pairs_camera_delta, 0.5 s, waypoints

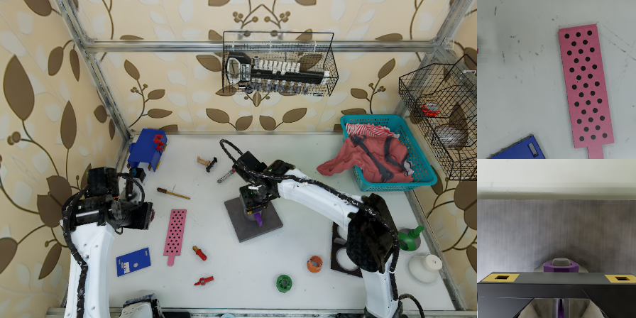R 48 128 898, -13 32 94, 94 -28 22, 2. L -266 150 758, 8 20 98, 99 11 -11, 55. Camera 893, -2 -63 -78

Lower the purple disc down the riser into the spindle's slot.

R: position x=+0 y=+3 z=+6 rotation rx=-1.0 ry=+0.4 rz=-0.3 grip=-2 | L: position x=+0 y=+0 z=+0 rotation rx=-0.1 ry=+0.0 rz=+0.0 grip=-1
